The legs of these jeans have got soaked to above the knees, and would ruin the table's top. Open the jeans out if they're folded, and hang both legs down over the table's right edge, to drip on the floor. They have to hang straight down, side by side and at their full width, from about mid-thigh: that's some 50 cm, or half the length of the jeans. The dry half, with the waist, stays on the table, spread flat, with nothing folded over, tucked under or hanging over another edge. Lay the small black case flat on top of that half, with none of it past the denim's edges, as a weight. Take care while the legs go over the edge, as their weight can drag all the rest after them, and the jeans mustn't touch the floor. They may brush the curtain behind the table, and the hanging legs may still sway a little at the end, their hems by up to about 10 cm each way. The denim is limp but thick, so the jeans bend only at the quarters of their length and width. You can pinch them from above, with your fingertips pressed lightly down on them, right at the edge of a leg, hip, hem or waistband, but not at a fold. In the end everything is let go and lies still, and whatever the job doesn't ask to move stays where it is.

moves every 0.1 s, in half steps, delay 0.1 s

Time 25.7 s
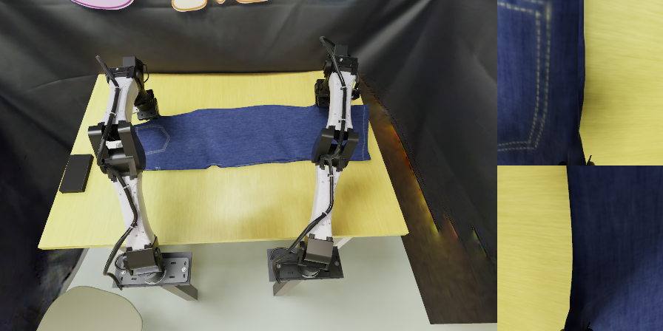C559 R565688432501594533501533406009 L414693419504596529475473593010

R499510496
R499508496
R498508497
R498508497
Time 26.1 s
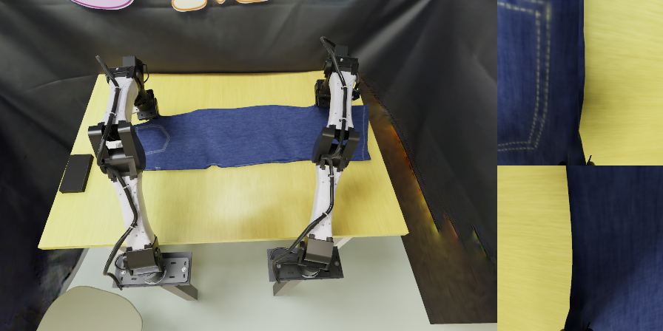C559 R566688432500594533501533406009 L414693419504596529475473593010

R498506497
R498504497
R499504498
R499504498
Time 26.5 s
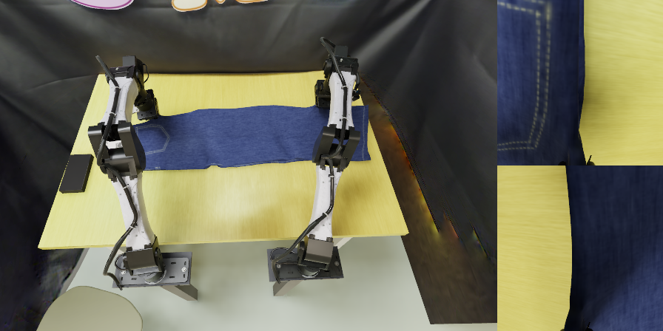C559 R566688431500595533501533405009 L414693419504596529475473593010

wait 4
R499482488503500501492 L498488489503500498492
R500464478508500502492 L498472480507502495492
R499436452514500503492 L499450460510504493492
R500414437518498502492 L500426444516506491492
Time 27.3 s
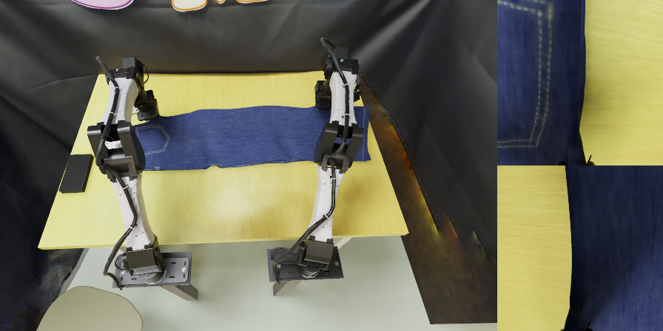C559 R566687429501594534501534406009 L414692418504595529474473593010

R500408422521498502492 L501414431520508491492
R501414417521498502492 L503418423520510491492
R501436417514498503492 L503434423513512491492
R503452423507496503492 L502450426509514492492
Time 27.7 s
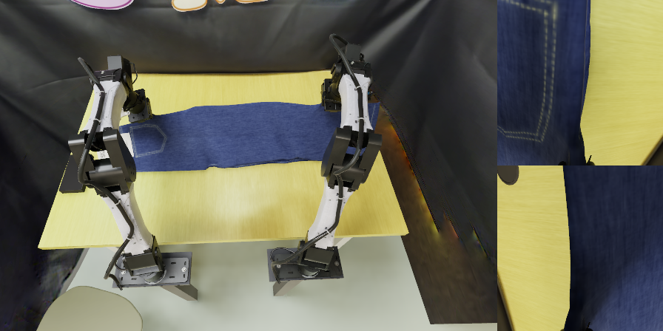C559 R566671416501589545500545411009 L414680408508592538475465590010

R501470438 L503466437506514491492
R503478437 L504474432502516492492
R503480427 L507476425502516492492
R503480430 L508480427500516493492
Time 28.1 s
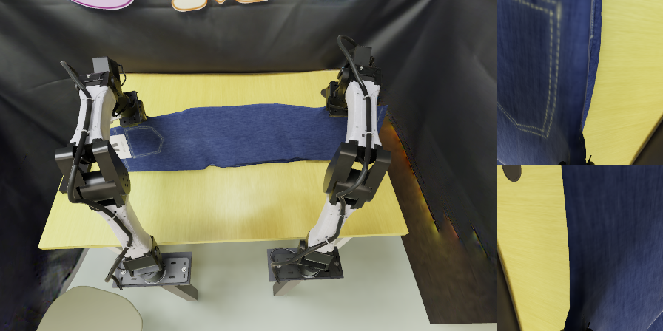C559 R565663405500588548499548412009 L413673399512590541478462590010

R503482427 L507484422500518493492
R506490423497494499492 L507490422500518493492
R506496428494492499492 L507496425501520494492
R507500425496492498492 L508502424499520496492
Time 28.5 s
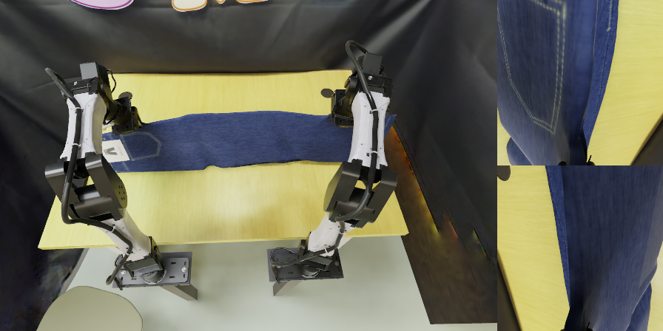C559 R565659391499588547497547412008 L413668388516590541480462590010

R507506425497492495492 L509506421499522496492
R506508428497492495492 L509510421498522497492
R508514427494490495492 L509516421498524497492
R510520423491490494492 L509522418496526498492
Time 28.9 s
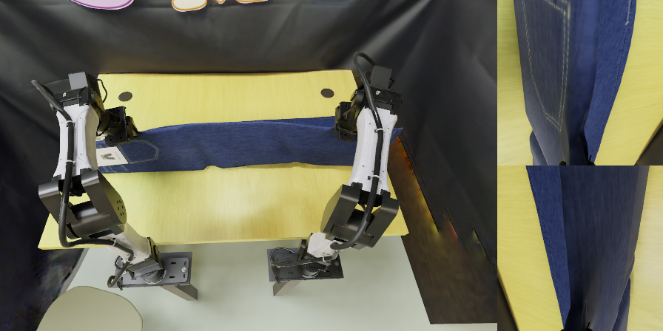C559 R565657378498588547496547412008 L413667378519589541484462591010

R510522430491490494492 L511526424494526499492
R510526430490488492492 L511532424491528501492
R511534427484488491492 L510538423489530502492
R511536432484488491492 L509538428489530502492
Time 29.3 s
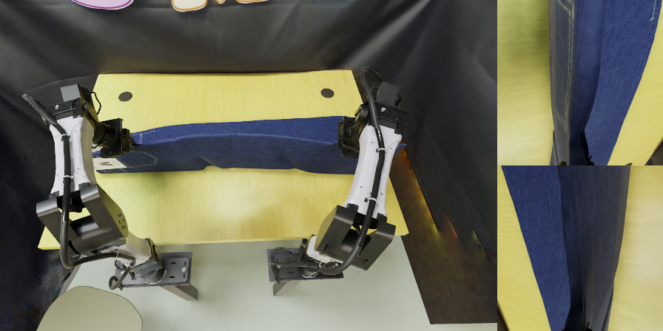C559 R565659365497590543495543410008 L413668367521591537487465593010

R514540435483488490492 L509540428489530505492
R514546432482486491492 L508546427487532506492
R516546435482486491492 L509546431488532508492
R515552437480486489492 L506552431488534511492
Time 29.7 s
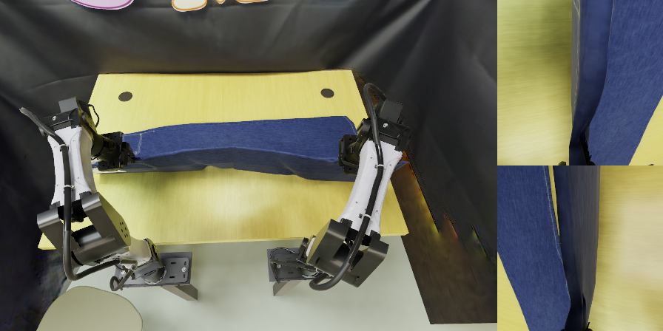C559 R565664353496593536495536407008 L414672357523593530492471595010

R515558437480486489492 L505558429486534512492
R516558438480488489492 L504560432485534513492
R516564438479488490492 L501566431484534516492
R516570438477488491492 L500572430482534517492
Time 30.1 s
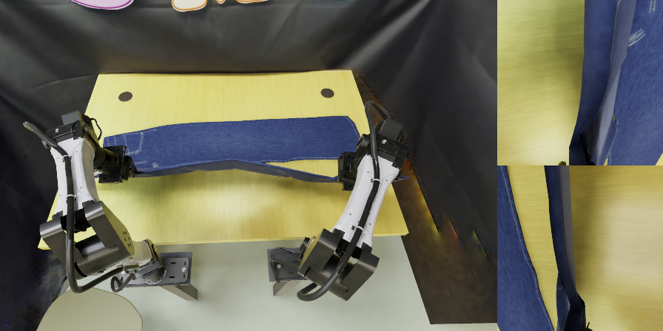C559 R565672343497596529496529404008 L415677349523594524499476597010

R513566445478488493492 L499570435484532516492
R515570451480486492492 L496574442485530517492
R514574454480486492492 L496576445484528519492
R513572455481486494492 L497572446484526519492
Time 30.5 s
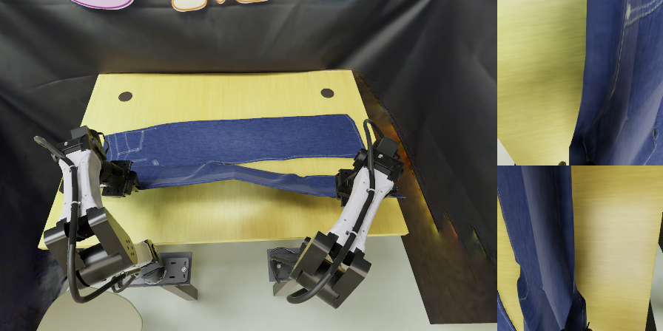C559 R565682335497598521496520402008 L416686341520597516506482598010

R512576458478486493492 L495576450484524519492
R513582459478484493492 L496580452482524520492
R513572462478486493492 L497570456484522519492
R511574463477486494492 L496570459484520519492
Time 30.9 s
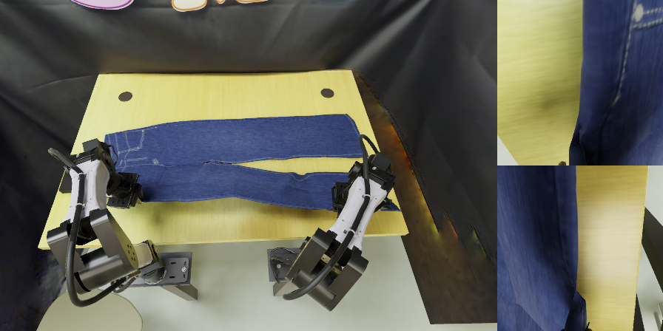C559 R566694330497599514496514401008 L416696336515598510512488599010

R511576466477486494492 L497570463484518519492
R512570468477486494493 L498564465484516516491
R510560469477486494493 L497558468484516516492
R511554473478486493493 L496554469485514513491
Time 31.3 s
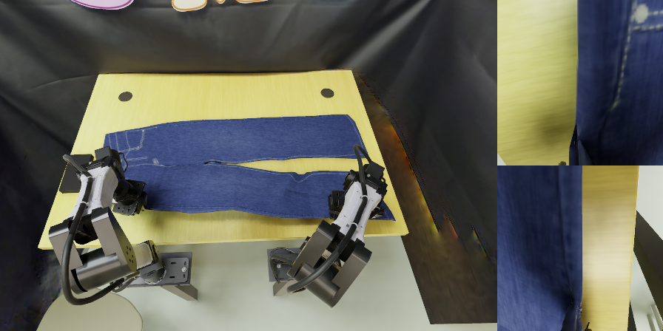C559 R566704327497600509496509401008 L416705334509599506516493599010

R511552473478486493493 L497552471484512511492
R508546473479486495493 L497546471485512510491
R508532473481488496493 L498536472487512509491
R507528475482488495493 L498532472488510508491
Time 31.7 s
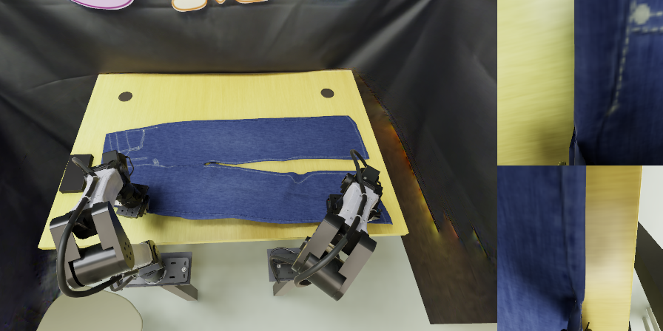C559 R566709327498600506497506400008 L416710333506600503517496598010

R509530477485488493493 L499532474488510508491
R507534475485488496493 L499534474488510508492
R507534475485488496493 L499534474490510507491
R506534477485488496493 L499534474490510507492
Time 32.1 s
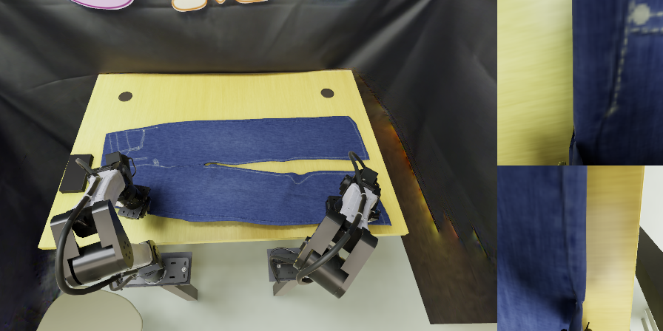C559 R566712326498600505497505400008 L416712333504600503518497598010

R506528477485488496493 L499532474490510507492
R506522477485488496493 L499526474489510505492
R506518477485488496493 L501522473489510505492
R506518477485488496493 L501522473489510505492
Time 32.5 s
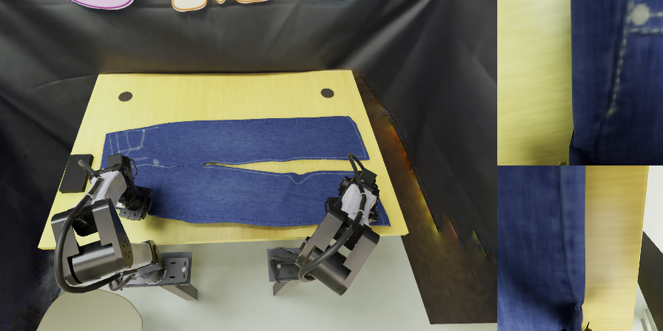C559 R566714326498600505497505400008 L416713333503600503518497598010

R506518477485488496493 L499522474489508505492
R506516477485488496493 L501520473491510504492
R505512479489490495493 L500516476491508504492
R503508483491492497493 L500510486494508502492
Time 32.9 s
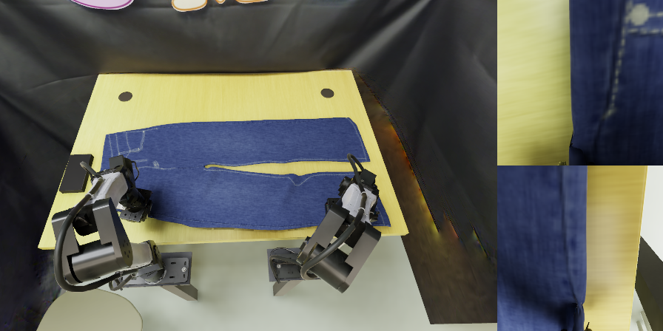C559 R567715325499600502499502400008 L415715331502600500518500598010

R502506492494494499493 L500504493498508501491
R502502496 L501502497498506501492
hold
hold
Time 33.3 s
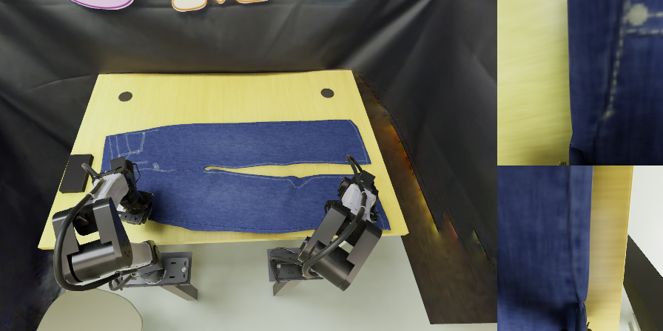C559 R567716324500600499501499400008 L415716329501600498519502598010

hold
hold
R500500500500498500533 L500500500500504500540
R500500500500498500533 L500500500500504500540
R499498503502502499521 L500500500500502500540
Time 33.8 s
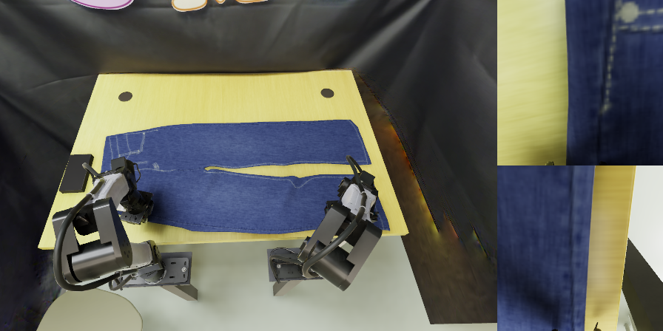C559 R567716323500600498504498400029 L416716329501600498521502598036

R501498504503506501500 L500500500500500500540
R501498504503506501500 L498500501500498500535
R501498504503506501500 L499500498500498500515
R501498504503506501500
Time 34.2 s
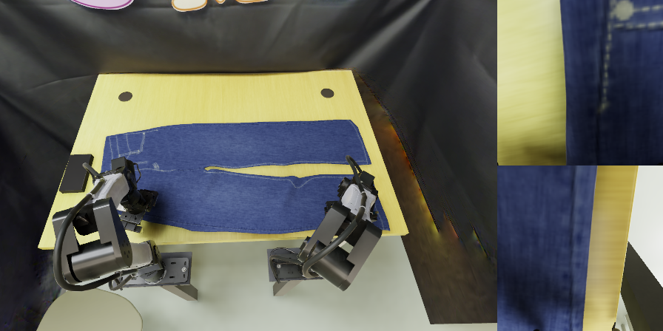C559 R567716323500600498505498400039 L416716329501600498523502597090

R501498504503506501500
R501498504
R501498504
R501498504
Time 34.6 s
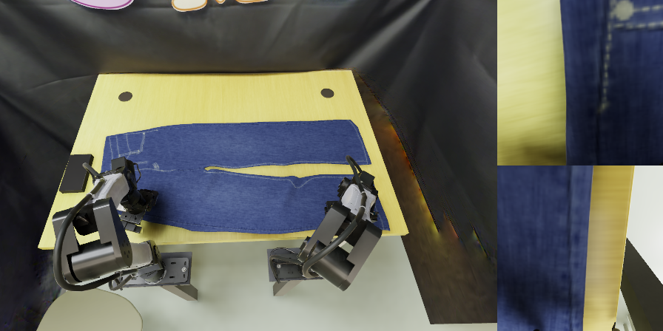C559 R567716323500600498503498400039 L416716329501600498523502597091

R501498504
R501488504 L500490500
R501476502 L500478500
R503462505 L498464504
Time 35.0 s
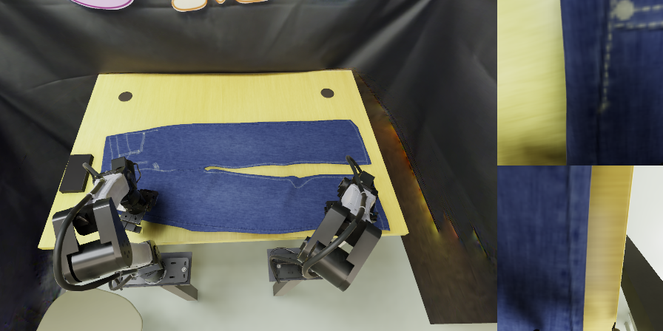C559 R566716323499600498503498400039 L416716329501600497523503597091

R509450513505500497500 L493450515506498501500
R520438522506498491500 L470428538512514504500
R525430526507498488500 L449414549515530504500
R531426527506500484500 L430412560516542506500
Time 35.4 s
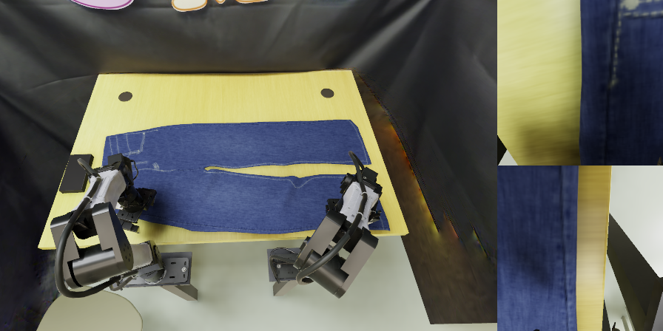C559 R566709323499600497502497400039 L415709329502600495524504597091

R533426526505498482500 L423420560515552507500
R537428526502498482500 L422444556510556508500
R541430525501498480500 L421460552510560508500
R532452519499498484500 L446476535506546505500
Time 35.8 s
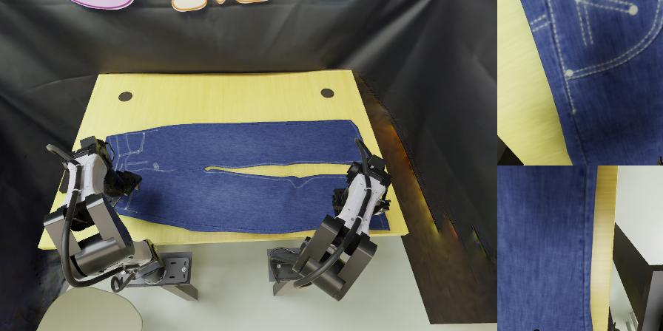C559 R570698326504600500502500400039 L403698337499600502544499590091

R537458518498498487500 L444484536506544505500
R541458518498498487500 L436486544508546504500
R540460519498498487500 L442486542508538504500
R546462517498498487500 L438486547511542505500
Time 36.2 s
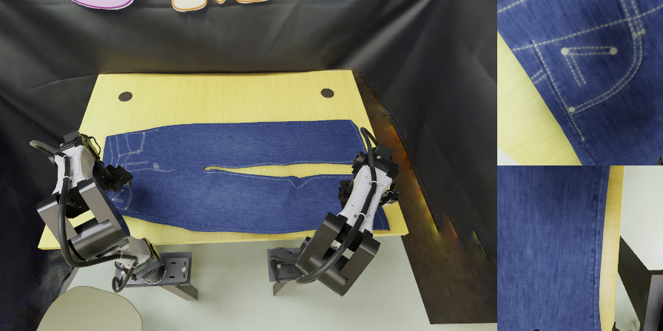C559 R574691329509600501502501400039 L394697341498600503561499579091

R554464519497498485500 L430486550511544505500
R549470515498496487500 L438488547511536505500
R550468517495494486500 L438490547511540505500
R557466519495494486500 L433488551511544505500
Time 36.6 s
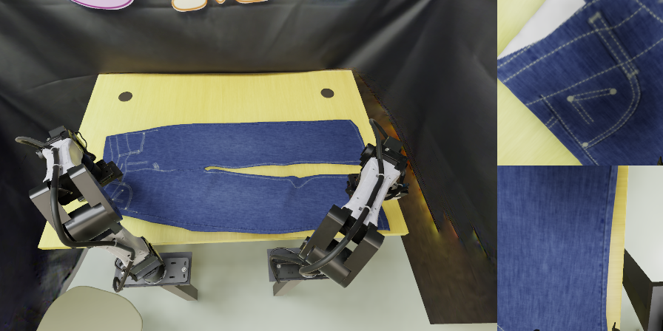C559 R580687332513599501501501400039 L385697347497600505574499567091

R550470517497496488500 L440486546512538504500
R552470515497496488500 L438488547512540504500
R556466518497496485500 L431488552512544504500
R550472517497494488500 L440488546511536505500
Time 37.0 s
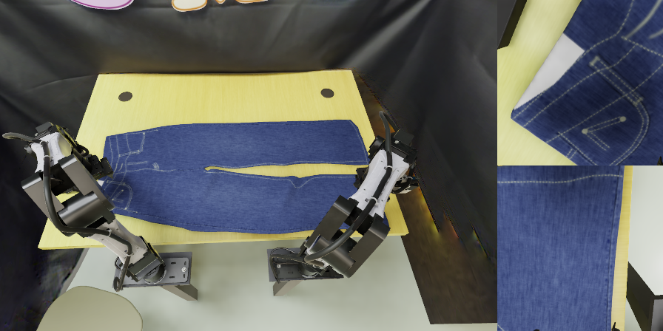C559 R586683335517598501501501400039 L375697353497600509585498552091

R552470515497494488500 L438492545509540503500
R556468518495496486500 L433488551512544504500
R549472515497496488500 L442490542511536502500
R552470515495496486500 L443494541509540503500
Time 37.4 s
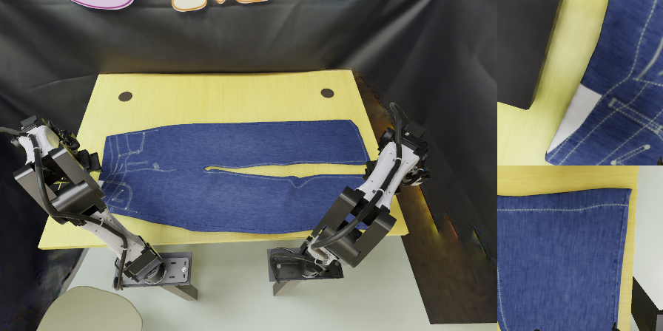C559 R593679339522598502502501400039 L365697359496599512593499536091

R558466518495496486500 L436494549511544502500
R551472514497496488500 L446494542511536502500
R550472512495496489500 L447510536508532502500
R551472514495496489500 L450516537508530502500
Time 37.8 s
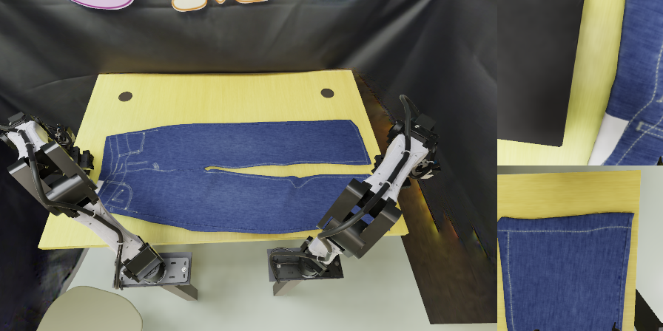C559 R599676341525597502502501400039 L357698364498599515598499519091

R550472517495496486500 L450520537510526500500
R543476509495496489500 L462524526507518500500
R536478507495496489500 L470522523507510500500
R533482506494496492500 L473518524508506502500
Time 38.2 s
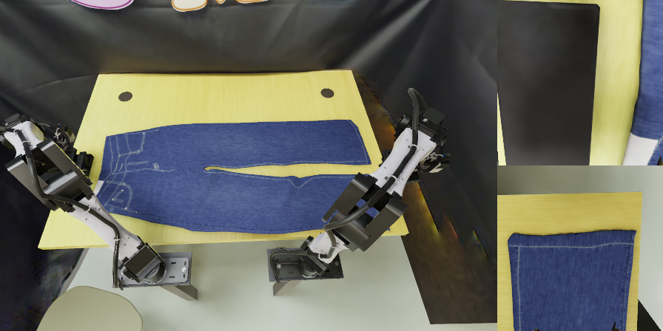C559 R604672344529596502503501400039 L351703368500599515600499509091

R529484504494498492500 L474514523510504500500
R528486502495498493500 L478510520509502499500
R526486502495498493500 L476508519507502500500
R526488502495498493500 L479508519507502500500
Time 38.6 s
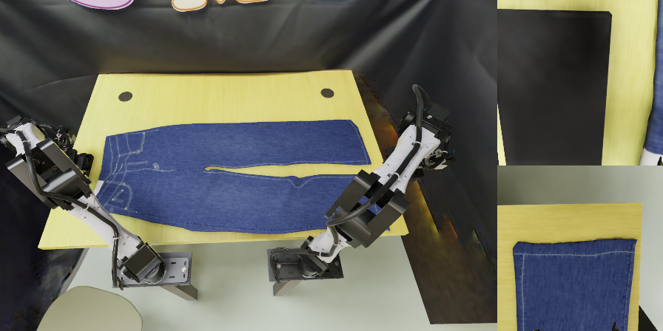C559 R607671345530595502503501400039 L349706369500599516600499507091

R524488503495498493500 L478510517507502500500
R524488503495498493500 L480512516507502500500
R521490502495498493500 L480506516508502502500
R519492499494498495500 L483500514508500502500
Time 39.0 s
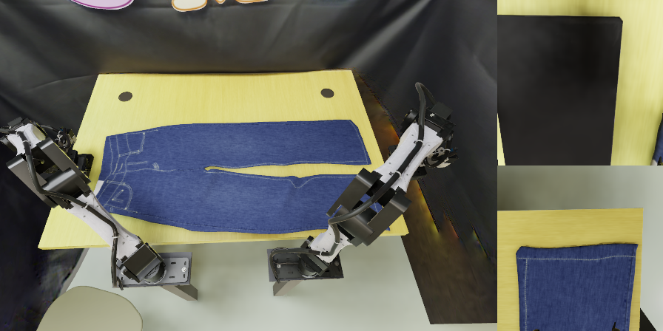C559 R609670346531595502503501400039 L348709370500599515600499507091

R516492499494498495500 L486496512507500500500
R516492499494498495500 L488496511507500500500
R516492499497498495500 L488496511507500500500
R514494500497498495500 L488498511506500498500
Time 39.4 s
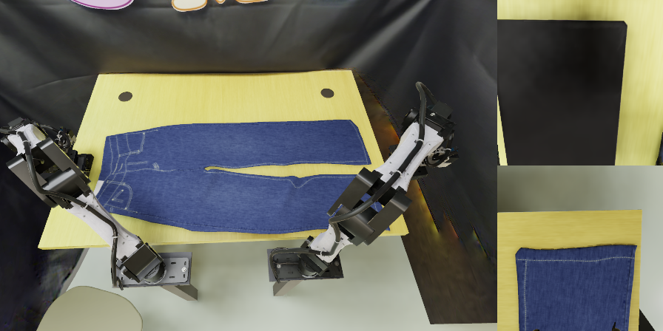C559 R609670346532595501503501400039 L347709370499599516600499507091

R512496499 L490498510506500498500
R509496499 L495500506
R504498499
hold
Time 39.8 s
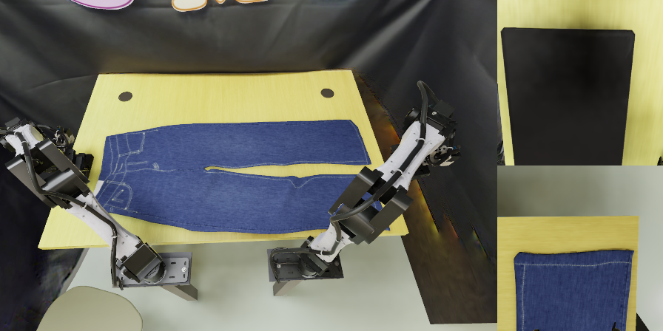C559 R610669346533594500504499400039 L346709371500598519600499507091

hold
hold
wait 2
L494500499
L489502498500502500500
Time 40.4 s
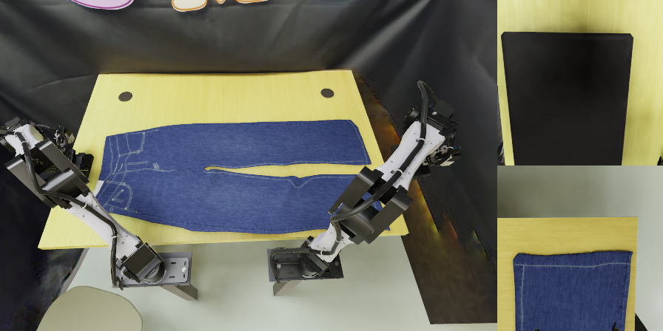C559 R611669346534594500504499400039 L346709372500598519600498507091

L486502497
L492506496
L499506496
L505510497
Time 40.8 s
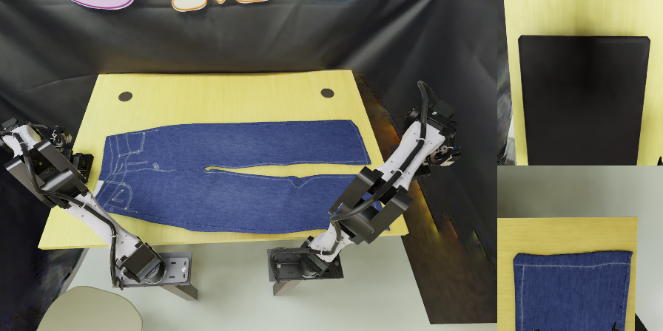C559 R611669346534594500504499400039 L343709372500598520600499506091

L503514498
L505516497
L507522495
L510526493
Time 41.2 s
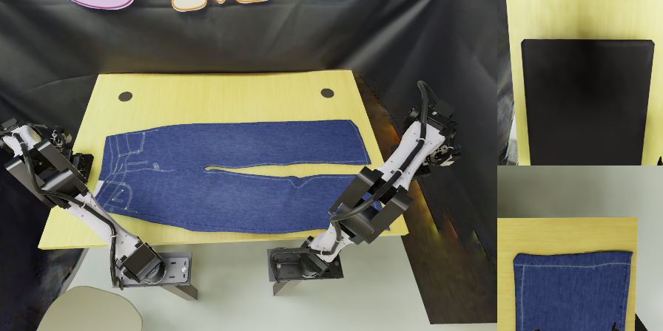C559 R611669346534594500504499400039 L342710373499598521600500506091

L512528489
L514532488494500495500
L514534488494500495500
L514532488495500496500
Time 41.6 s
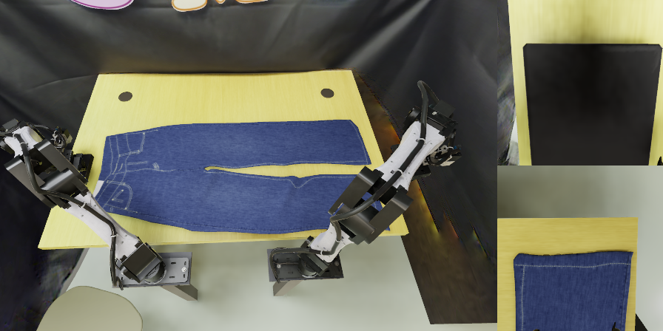C559 R611669346534594500504499400039 L342711373498598521600501506091

L515534487495500496500
L515534487495500496500
L500500500500500500500
hold
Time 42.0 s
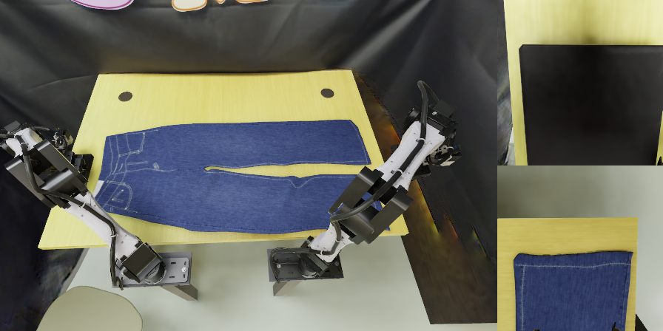C559 R611669346534594500504499400039 L342713373498597522600500506091

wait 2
L507502495
L512500492496500498500
L516500489493500497500
L521500485492500496500
L518498488493500497500
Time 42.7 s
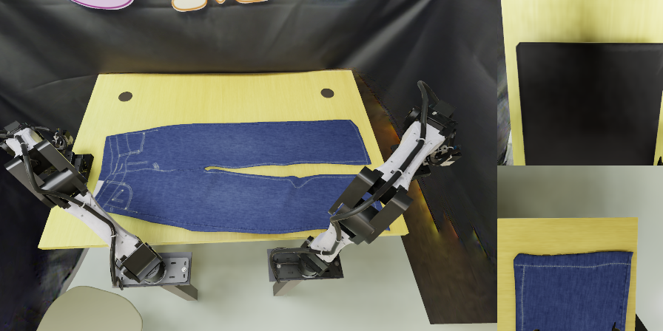C559 R611669346534594500504499400039 L342713373499598521600499506091

L515500490494500499500
L513500491
L512504492
L510510490
L510514490
L513518491
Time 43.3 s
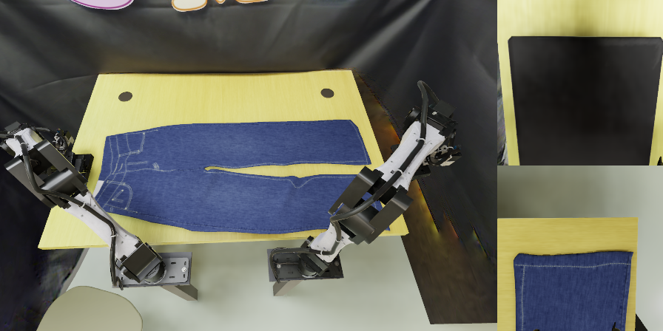C559 R611669346534594500504499400039 L343713372500598521600499506091

L513520491
L512520489
L510516490
L510514490
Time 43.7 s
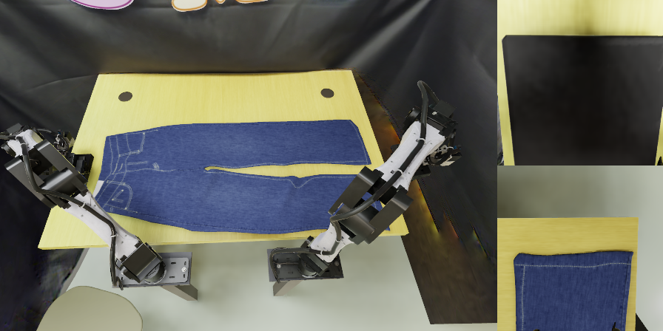C559 R611669346534594500504499400039 L343715372500598521600499506091

L513512491494500499500
L513512491494500499500
L513512491494500499500
L507506493
L503500498
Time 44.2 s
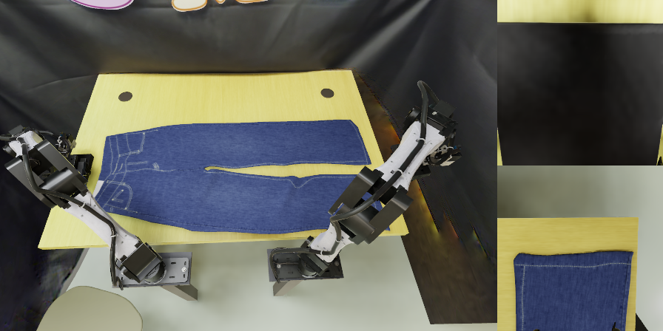C559 R611669346534594500504499400039 L344717371501598519600498506091

hold
L503496501
L501496502
L502494503
